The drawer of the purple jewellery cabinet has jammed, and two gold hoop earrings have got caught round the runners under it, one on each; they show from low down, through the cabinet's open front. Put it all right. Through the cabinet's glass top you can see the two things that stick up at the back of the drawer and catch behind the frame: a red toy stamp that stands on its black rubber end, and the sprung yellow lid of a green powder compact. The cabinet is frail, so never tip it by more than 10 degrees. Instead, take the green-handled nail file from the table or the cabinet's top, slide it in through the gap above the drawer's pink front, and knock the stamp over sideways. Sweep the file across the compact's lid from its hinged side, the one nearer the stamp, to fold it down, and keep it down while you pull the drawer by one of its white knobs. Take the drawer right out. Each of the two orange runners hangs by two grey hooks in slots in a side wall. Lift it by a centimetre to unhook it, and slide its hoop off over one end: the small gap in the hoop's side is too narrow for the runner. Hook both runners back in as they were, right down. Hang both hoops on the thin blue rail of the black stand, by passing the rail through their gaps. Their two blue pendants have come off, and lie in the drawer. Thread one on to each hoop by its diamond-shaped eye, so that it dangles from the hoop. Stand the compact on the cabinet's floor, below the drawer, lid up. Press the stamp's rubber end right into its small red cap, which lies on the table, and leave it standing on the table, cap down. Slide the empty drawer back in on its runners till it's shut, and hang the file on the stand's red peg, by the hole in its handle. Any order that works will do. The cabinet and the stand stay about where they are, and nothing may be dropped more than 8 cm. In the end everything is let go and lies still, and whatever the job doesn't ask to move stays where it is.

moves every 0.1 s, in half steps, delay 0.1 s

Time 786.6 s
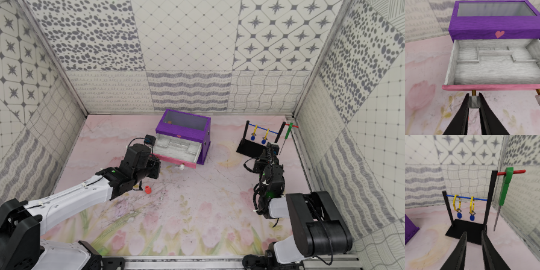C551 R566681378522512597598499478025 L456683368521564574596500472017

L508510525513498498490
L505506520511498499490
L503504514509500500490
L502504513507500501490
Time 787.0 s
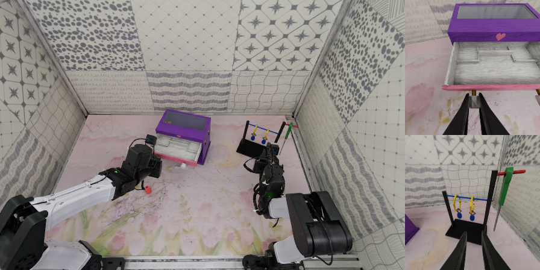C551 R566681378522512597598499478025 L456683370521562576596500473017

L504504512507500501490
L504502512507500501490
L502504513507500501490
L502504513507500501490
L502504513507500501490
L504504512507500501490
L504504512507500501490
L501502511507500501490
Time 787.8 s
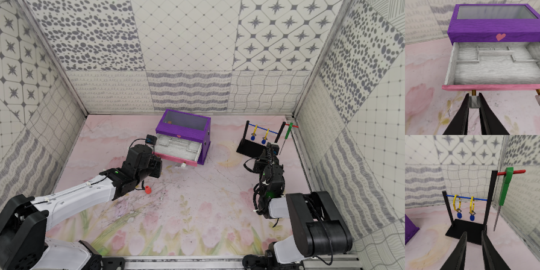C551 R566681378522512597598499478025 L457684370522561576596500473017

L502502508
L502502508
L502500508
L502500508
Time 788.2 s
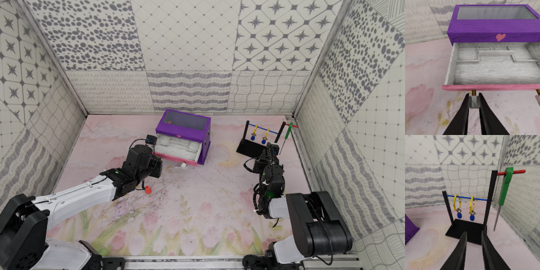C551 R566681378522512597598499478025 L457684370522561576596500473017

L502500508
L502500508
L500500509
L499500507
L500500504
L500500504
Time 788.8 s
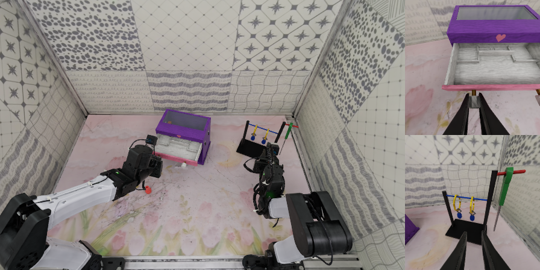C551 R566681378522512597598499478025 L457684371522560577596500473017

L500498504
L500498504
L500498504
L500498504
L500498504
L497498504
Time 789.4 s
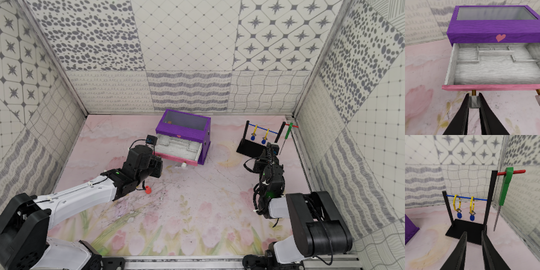C551 R566681378522512597598499478025 L457684371522560577596500473017

L497498504
hold
hold
L501504511504500500508
L502510521506500499500
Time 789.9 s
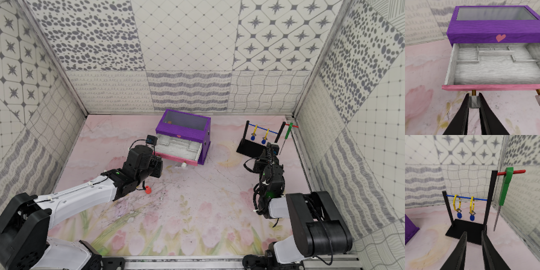C551 R566681378522512597598499478025 L457684371522560577596500473017

L506510538508500498500
L507512546
L509512549
L516508553
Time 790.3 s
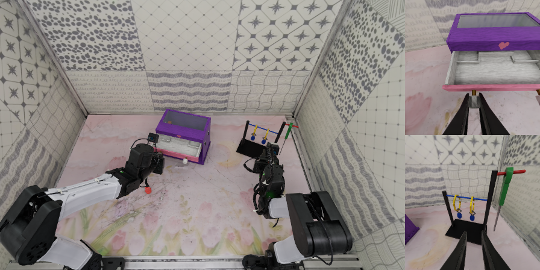C551 R566681378522512597598499478025 L458685377522554581596501474017

L515506551493502499500
L514506545492502497500
L509508531490502498500
L507510523490502498500
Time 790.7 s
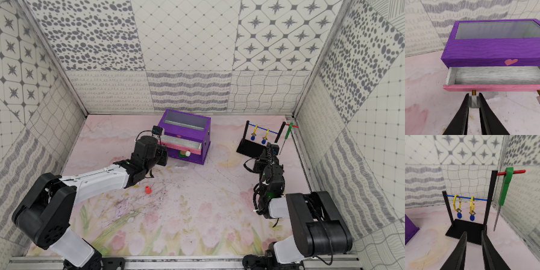C551 R566681378522512597598499478025 L460685386521553582597502474017

L507510519490502498500
L506510517490502498500
L505510515490502498500
L504510512490502498500
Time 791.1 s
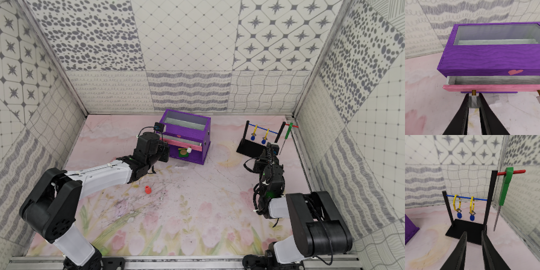C551 R566681378522512597598499478025 L462685390521553582597502474017

L504510512490502498500
L504510512490502498500
L504510512490502498500
L504510507490502498500
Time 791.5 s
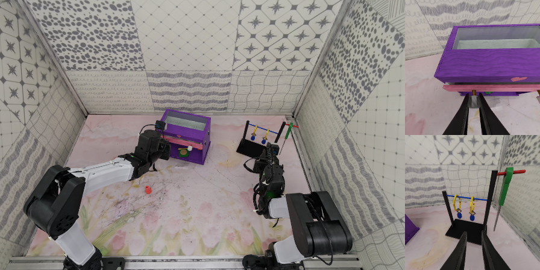C551 R566681378522512597598499478025 L462685392521553582597502474017

L502510504490502498500
L502510504490502498500
L502510504490502498500
L502510504492502497500
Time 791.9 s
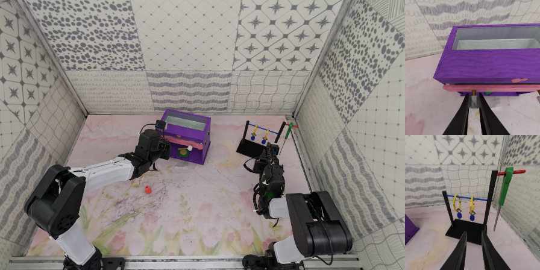C551 R566681378522512597598499478025 L462685392521554582597502474017

L502510504492502497500
L502510504492502497500
L502510504492502497500
L502510504492502497500
L502510504492502497500
L502510504492502497500
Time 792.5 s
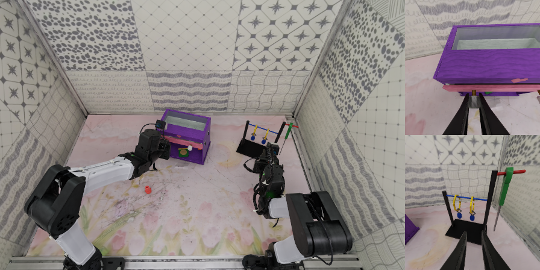C551 R566681378522512597598499478025 L462685392521554582596502474017

L502510504492502497500
L502510504492502497500
L502510504494502496523
L502510504494502496523
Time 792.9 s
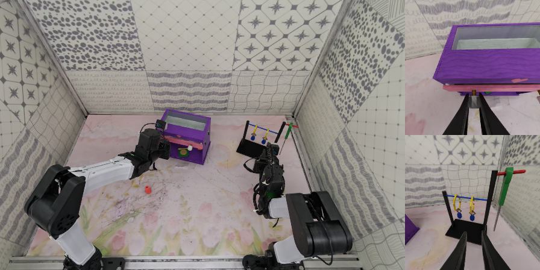C551 R566681378522512597598499478025 L462684393521554582596502474022

L501514497492502497514
L506520490488504499500
L506520490488504499500
L506520490488504499500
L506520490488504499500
L506520490488504499500
L503514480488504499500
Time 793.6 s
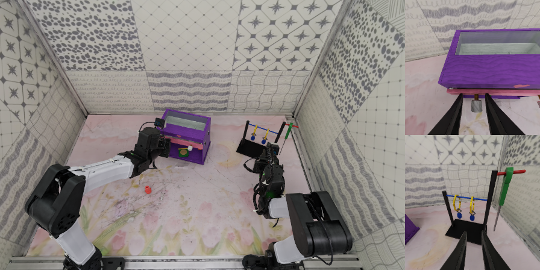C551 R566681378522512597598499478025 L462683394520553582597502475039

L502508472490504498500
L496498462490502498500
L493490450490502498500
L485480436491502500500
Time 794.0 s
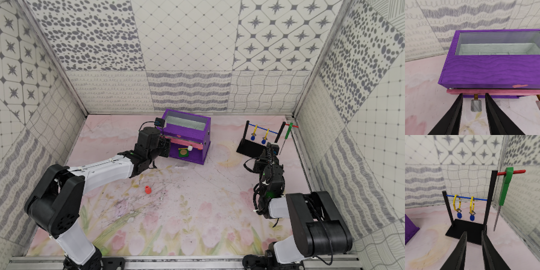C551 R566681378522512597598499478025 L462682394521553582597501474039

L482482424487502502500
L481492418484502504500
L479500419482500505500
L480520434483500506500
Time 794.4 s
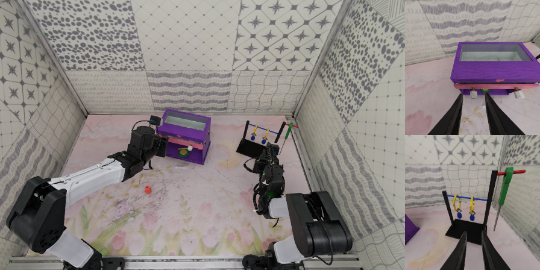C551 R566681378522512597598499478025 L461672387524549584596499473039

L482534451481498507500
L484544463482498509500
L485546467482498509500
L486542469484498508500
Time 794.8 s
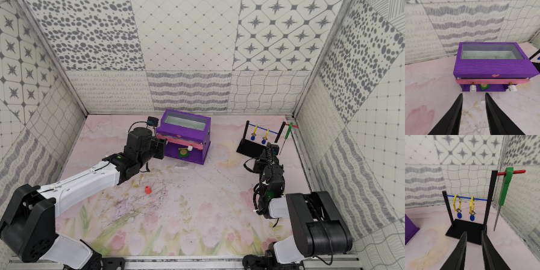C551 R566681378522512597598499478025 L460670384524550583596499473039

L489540470484500508500
L489540470485500505500
L489540470485500505500
L489538470485500505500
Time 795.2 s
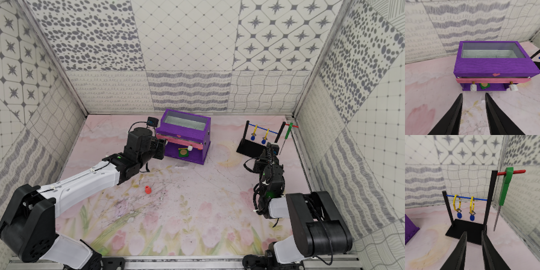C551 R566681378522512597598499478025 L460671384523551583596499473039

L489538470485500505500
L489538470485500505500
L489538470485500505500
L489538470485500505500
L491532473488500506500
L495518482493500504500
L500506491
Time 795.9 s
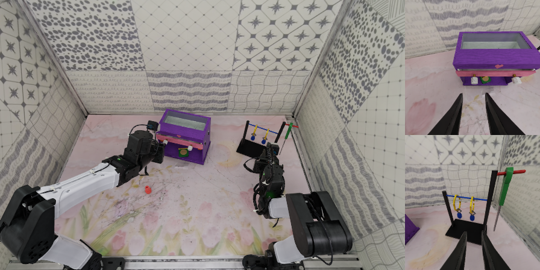C551 R566681378522512597598499478025 L459675381522555580596500473039

L498502496
L498502496
L498502496
L498502496
L498502496
L498500496
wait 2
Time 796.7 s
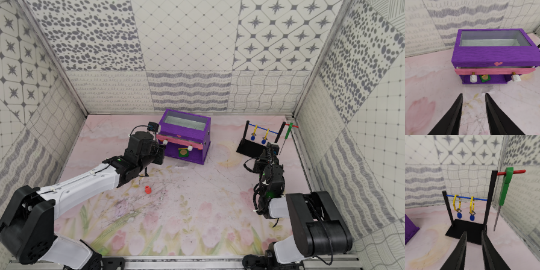C551 R566681378522512597598499478025 L459675380522556580596500473039

hold
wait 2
L474496484500504500540
L451492466502510499540
L435488452502516499532
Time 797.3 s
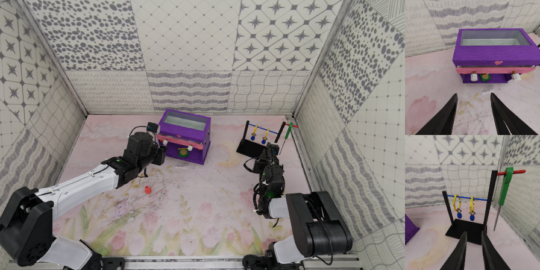C551 R566681378522512597598499478025 L457675378522556580596500473068

L431484452504520500512
L441486454503524501506
L448496450501528502500
L449498448499530503500
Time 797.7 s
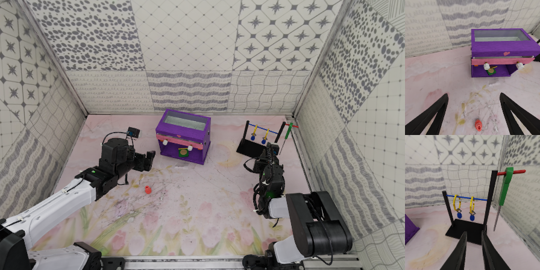C551 R566681378522512597598499478025 L443672371525553581595500470089

L450500447499532503500
L452498446499532503500
L459502447497532504500
L470506450497532504500
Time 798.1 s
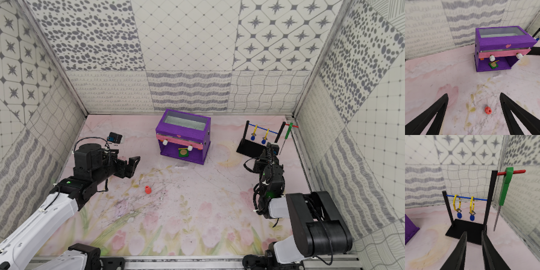C551 R566681378522512597598499478025 L431669364531552580593501464089

L482508455496530502500
L496510466496526500500
L500508473496524500500
L500506478497522499500
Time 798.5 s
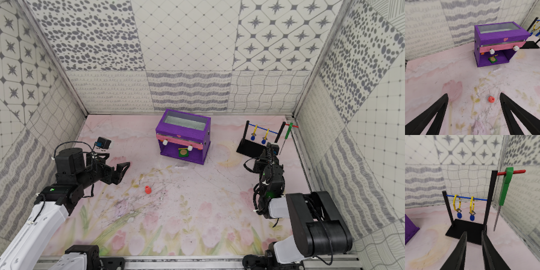C551 R566681378522512597598499478025 L425669358536552577590502457089

L495504480499518498500
L497498481502516499500
L500496482502516499500
L499498485499516498500
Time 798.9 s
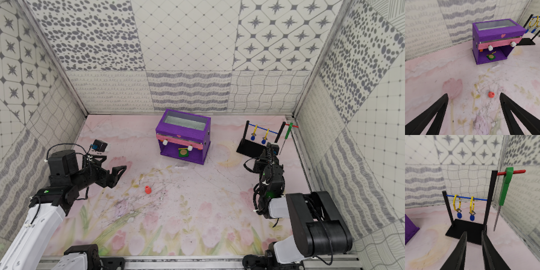C551 R566681378522512597598499478025 L422669356539553576588502453089

L497500486499514498500
L499498489499514498500
L505494493502512499500
L507490496504512498500
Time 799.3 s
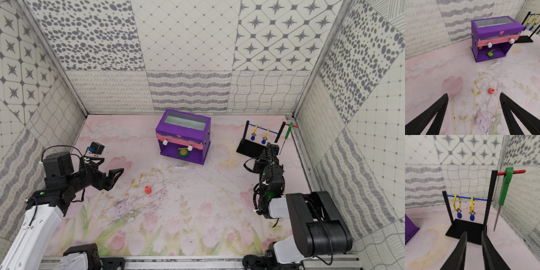C551 R566681378522512597598499478025 L420670354540554574587501451089

L508488498504510498500
L507488501504508498500
L507490501503508496500
L505488502503508496500
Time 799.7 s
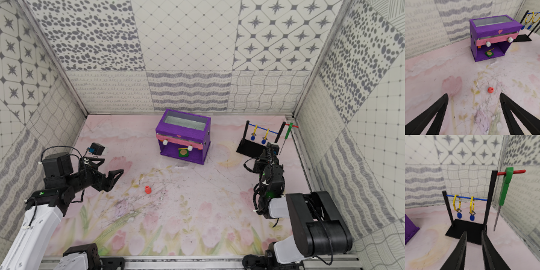C551 R566681378522512597598499478025 L421670353541554573587501450089

L505488502503508496500
L505488502504506498500
L506488504504506498500
L506488504504506498500
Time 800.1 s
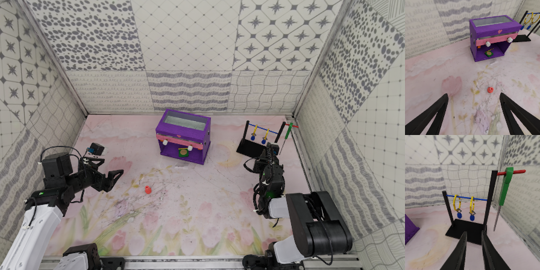C551 R566681378522512597598499478025 L421670353542554573586501450089

L506488504504506498500
L506490504504506498500
L506488504504506498500
L506488504504506498500
L506490504504506498500
L506490504504506498500
L506490504504506498500
L505490504504506498500
L505490504504506498500
L503490505
L503490505
L500492504
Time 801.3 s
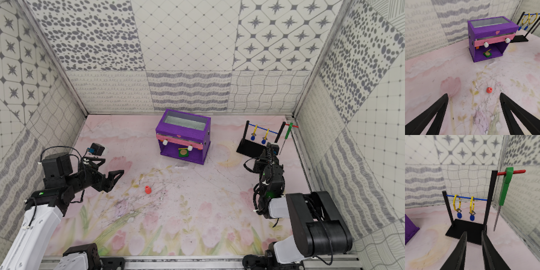C551 R566681378522512597598499478025 L421670353544553572585501448089

L500490504
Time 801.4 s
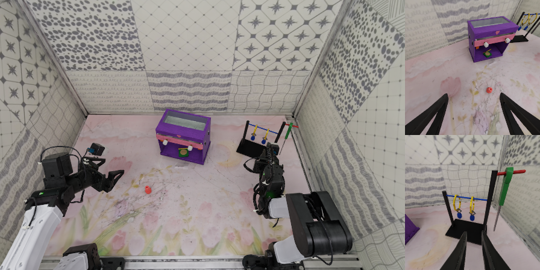C551 R566681378522512597598499478025 L421670353544553572585501448089

done
